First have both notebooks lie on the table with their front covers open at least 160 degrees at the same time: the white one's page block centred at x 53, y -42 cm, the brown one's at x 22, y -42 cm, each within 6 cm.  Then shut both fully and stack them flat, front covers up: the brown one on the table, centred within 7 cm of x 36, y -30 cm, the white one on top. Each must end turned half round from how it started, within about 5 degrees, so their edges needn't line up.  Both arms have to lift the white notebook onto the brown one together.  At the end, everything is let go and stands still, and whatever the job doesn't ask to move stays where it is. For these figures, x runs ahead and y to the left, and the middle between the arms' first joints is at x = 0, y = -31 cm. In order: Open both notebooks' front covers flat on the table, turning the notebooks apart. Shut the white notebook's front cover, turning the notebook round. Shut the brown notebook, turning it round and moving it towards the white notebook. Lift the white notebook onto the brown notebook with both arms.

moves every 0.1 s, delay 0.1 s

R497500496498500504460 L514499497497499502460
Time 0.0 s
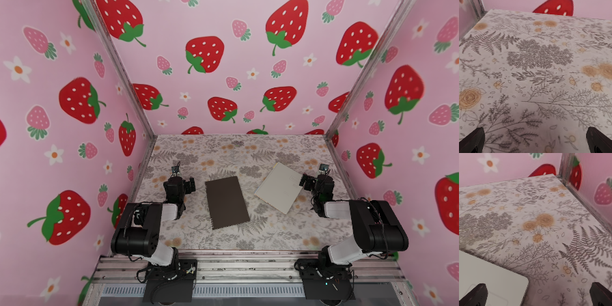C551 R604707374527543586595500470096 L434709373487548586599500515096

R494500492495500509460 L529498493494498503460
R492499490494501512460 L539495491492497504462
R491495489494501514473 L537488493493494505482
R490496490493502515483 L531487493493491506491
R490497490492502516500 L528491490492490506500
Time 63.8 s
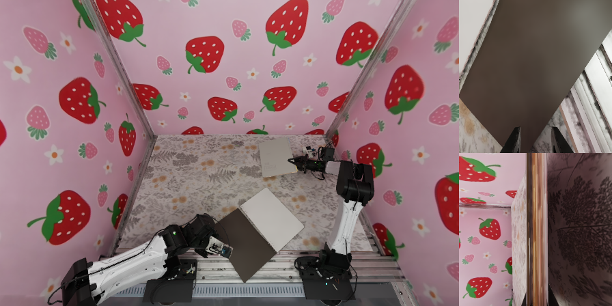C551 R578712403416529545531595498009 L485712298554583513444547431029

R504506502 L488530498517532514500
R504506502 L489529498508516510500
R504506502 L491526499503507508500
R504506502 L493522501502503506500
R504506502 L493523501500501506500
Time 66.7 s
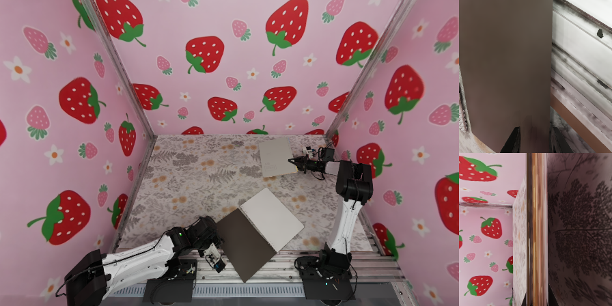C551 R579713404415527545529596499009 L485721299553584513429552452030

L488515496497499507500
L489515496497499506500
L489515496497499506500
L489515495497499506500
L488515495497499506500
L488515495497499507500
L488515495497499507500
L487516495497499507500
L488515495497499507500
L488515495497499507500
L488516495497499507500
L488515495497499507500
L488515495497499507500
L488515495497499506500
L488515495497499506500
L488515495497499507500
L487516494497499507500
L487516495497499507500
L487516495497499507500
L487517494497499507500
L487516494497499507500
L487517494497499507500
L487516494497499507500
L487516495497499507500
L487516495497499507500
L487517494497499507500
L487516494497499507500
L487516495497499507500
L488516495497499507500
L487516495497499507500
L487516495497499507500
L488516495497499507500
L488516495497499507500
L488516495497499507500
L488515495497499507500
L487517494497499507500
L486518493497499507500
L485520493497499507500
L484521493497499507500
L486520494497499506500
L487519494498499506500
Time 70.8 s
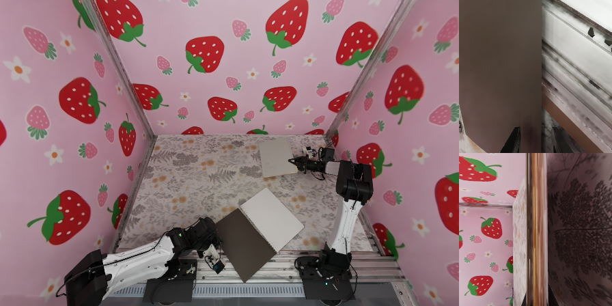C551 R579714404415527545529596499009 L484723298551585513429550451030

L488519495498499506500
L487520494498499506500
L500500500500500500500
L500500500
L499502499
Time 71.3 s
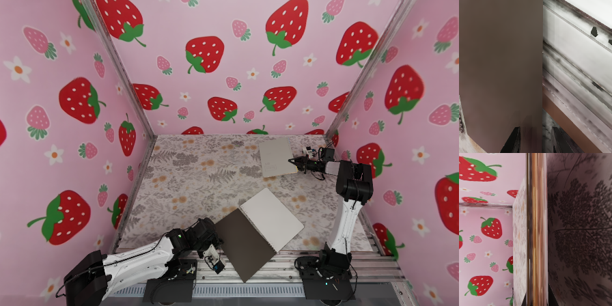C551 R579714404415527545529596499009 L485722299554583514430554452030

L497504498
L497506498498500503500
L496506498498500503500
L497508500499499504500
L497509502499499504500
L499509503499499504500
L500509504499499504500
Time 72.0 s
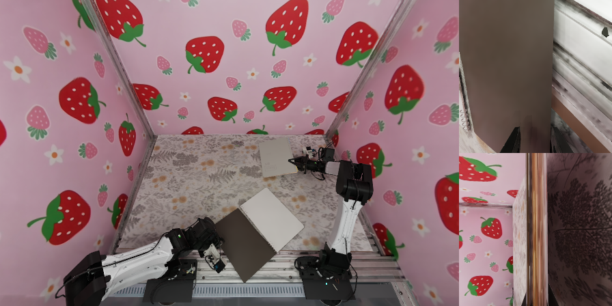C551 R579714404415527545529596499009 L486722299555582515431554453030

L501507505499499504500
L503504506500499503500
L503502506500499503500
L503502506
L503499506501499502500
